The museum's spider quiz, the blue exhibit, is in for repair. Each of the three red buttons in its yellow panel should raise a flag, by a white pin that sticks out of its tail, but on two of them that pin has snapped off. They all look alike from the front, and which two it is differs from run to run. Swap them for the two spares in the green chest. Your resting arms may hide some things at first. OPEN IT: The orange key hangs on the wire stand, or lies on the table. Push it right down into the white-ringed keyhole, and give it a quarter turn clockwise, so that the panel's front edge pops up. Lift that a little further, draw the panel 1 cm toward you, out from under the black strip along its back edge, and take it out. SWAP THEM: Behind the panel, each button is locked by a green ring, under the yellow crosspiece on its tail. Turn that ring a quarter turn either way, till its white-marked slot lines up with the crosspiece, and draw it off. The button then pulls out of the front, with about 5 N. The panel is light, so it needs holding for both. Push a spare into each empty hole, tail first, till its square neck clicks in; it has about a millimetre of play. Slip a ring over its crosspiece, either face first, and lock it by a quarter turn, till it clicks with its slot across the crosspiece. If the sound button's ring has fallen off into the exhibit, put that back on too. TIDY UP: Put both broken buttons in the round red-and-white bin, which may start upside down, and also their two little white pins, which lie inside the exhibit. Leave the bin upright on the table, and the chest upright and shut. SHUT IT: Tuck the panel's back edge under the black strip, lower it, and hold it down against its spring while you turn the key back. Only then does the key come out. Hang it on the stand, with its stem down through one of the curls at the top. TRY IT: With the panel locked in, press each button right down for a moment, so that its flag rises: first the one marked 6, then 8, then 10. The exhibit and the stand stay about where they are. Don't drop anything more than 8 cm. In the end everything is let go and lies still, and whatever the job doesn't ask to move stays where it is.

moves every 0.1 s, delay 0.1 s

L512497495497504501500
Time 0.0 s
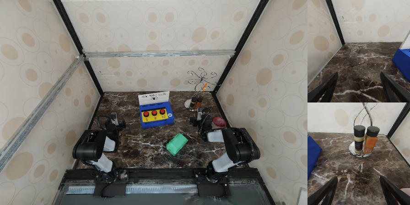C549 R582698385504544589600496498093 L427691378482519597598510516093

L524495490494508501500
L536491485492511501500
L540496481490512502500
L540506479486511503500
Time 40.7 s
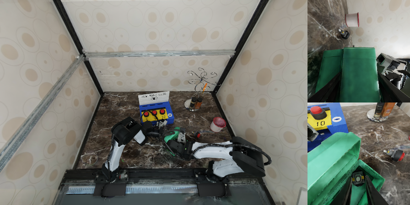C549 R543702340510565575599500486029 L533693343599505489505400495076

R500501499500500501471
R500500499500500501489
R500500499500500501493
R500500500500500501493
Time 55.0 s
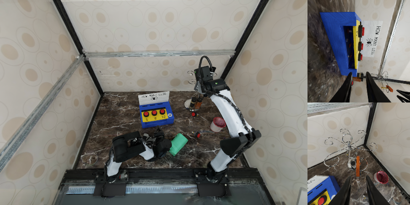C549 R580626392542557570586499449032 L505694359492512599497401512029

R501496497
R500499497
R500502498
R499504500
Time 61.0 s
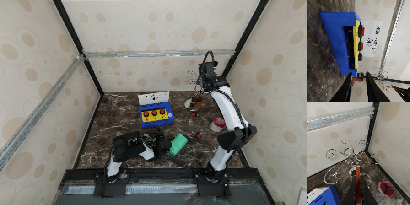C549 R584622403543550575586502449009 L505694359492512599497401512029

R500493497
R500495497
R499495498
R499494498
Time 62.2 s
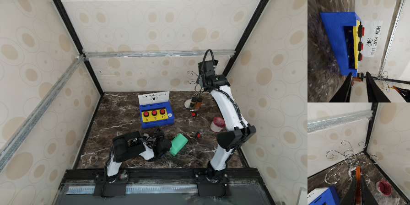C549 R584620402545550574586500448009 L505694359492512599497401512029

hold
R498493500500498501492
R498485499
R494479498500493500492
R491480496498488500492
R481489494497481499492
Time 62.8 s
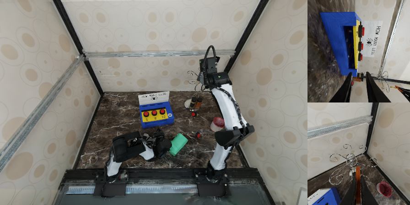C549 R584613403543547577587502450009 L505694359492512599497401512029

R472495494496476499492
R467503494496472499492
R463499491499471501492
R461497489502470502492
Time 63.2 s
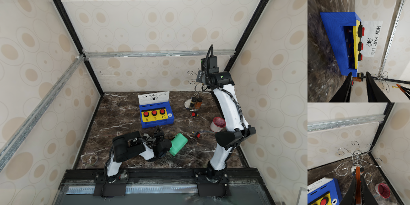C549 R578615402529552580594497467009 L505694359492512599497401512029

R458496490505470503492
R456502491505470503492
R454507492506469503492
R454511493506470503492
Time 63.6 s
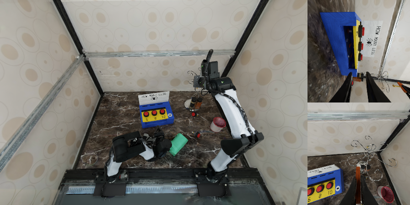C549 R568619398508555583600497493009 L505694359492512599497401512029

R454513493506470504492
R464502495507477504492
R465503494508478505492
R465506493508477505492
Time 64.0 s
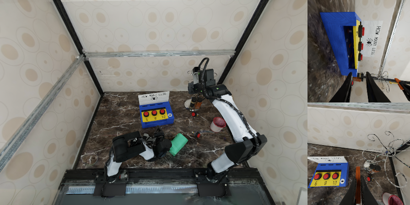C549 R558628396490557582599497514009 L505694359492512599497401512029

R469506491507479504492
R467508492507479504492
R466511492507478504492
R469511491507479505492
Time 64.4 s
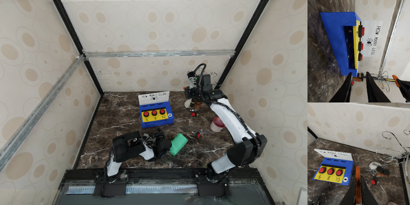C549 R550636395475556579595498532009 L505694359492512599497401512029

R469514491507478505492
R469514491507478505492
R470512491507479505492
R471514491507478505492
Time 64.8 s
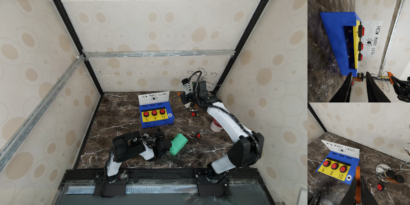C549 R544646394463557574589499545009 L505694359492512599497401512029

R472518492507477505492
R474520493506479504492
R475526493505478504492
R476530494505476504492
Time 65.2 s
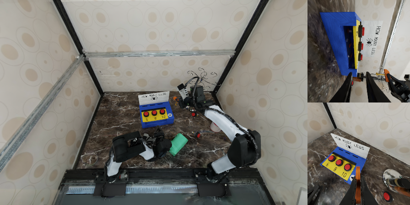C549 R538654391450555567580499560009 L505694359492512599497401512029

R479528494504478504492
R482525494504476504492
R485520495504474504492
R489516494504472504492
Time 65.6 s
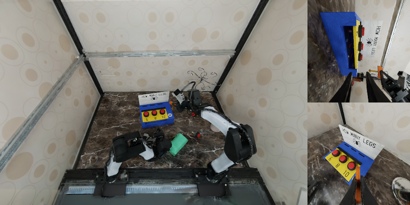C549 R532666391437554556566499575009 L505694359492512599497401512029

R491515492503470504492
R491509491503469505492
R491504490503468505492
R492500488502475505492
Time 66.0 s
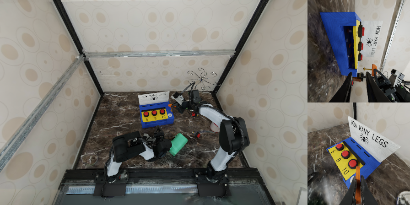C549 R531674392426554540547498588009 L505694359492512599497401512029

R493502485500475505492
R495504483499476505492
R496503486498478505492
R497505484497478505492
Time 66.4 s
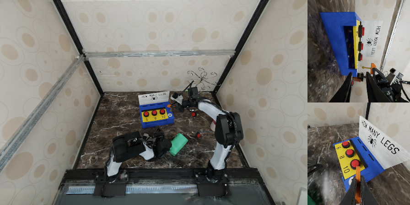C549 R530675392420554526528496596009 L505694359492512599497401512029

R497505483496477505492
R497502483496480506492
R499503482495481506492
R499503480495481506492
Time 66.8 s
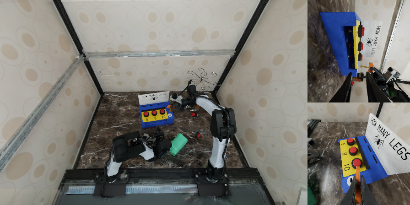C549 R529678393418555513512494599009 L505694359492512599497401512029

R499499483495486506492
R499497483494490507492
R499495483493494507492
R499492487494497507492
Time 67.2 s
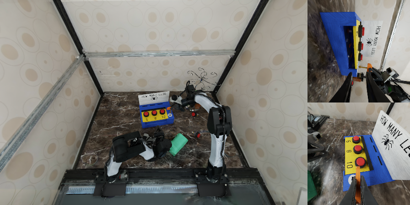C549 R529680391417556502499494600009 L505694359492512599497401512029

R499493490495498507492
R499493491494498507492
R499494492495499507492
R498495494496499506492
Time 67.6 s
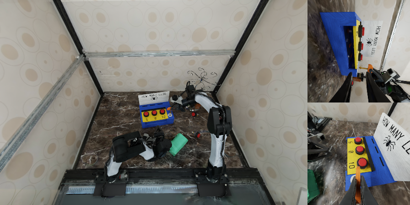C549 R530680390416555500497495600009 L505694359492512599497401512029

R498497496498499504492
R498500497
R499501498
R500502499
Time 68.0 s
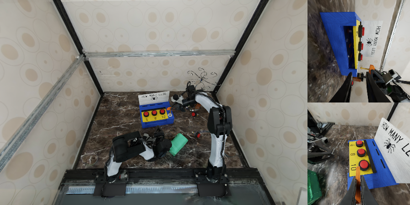C549 R529678389414550498496498600009 L505694359492512599497401512029

R500503499
R500503499
R500503499
hold
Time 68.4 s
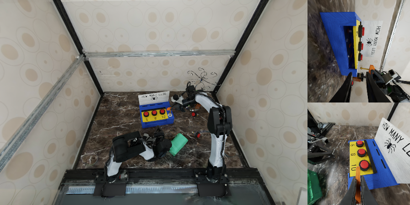C549 R529678388413550497496499600009 L505694359492512599497401512029

hold
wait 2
R499502499500497498492
R498504497500493497492
R498505497500490496492
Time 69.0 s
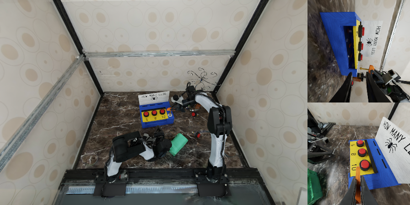C549 R529679388414550496495499600009 L505694359492512599497401512029

R499504496501488496492
R500502493501491496492
R500500492500494496492
R500499492500496497492
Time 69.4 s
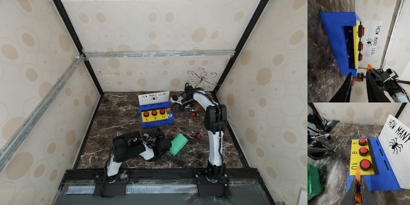C549 R529681388415551489486499599009 L505694359492512599497401512029

R500498496501498497492
R499498498501498497492
R499498499
R499498500
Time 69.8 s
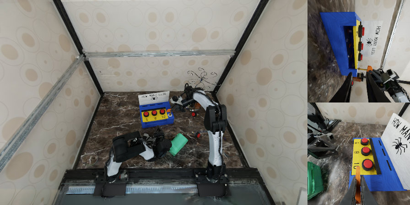C549 R529680387416553487484500599009 L505694359492512599497401512029

hold
R501502499
R501502500
hold
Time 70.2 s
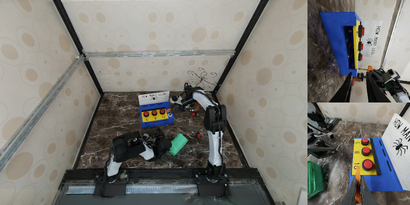C549 R529680387417554486483499599009 L505694359492512599497401512029

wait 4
R500500501
R500501501
R502503502
R503504503500501501492
R503505503
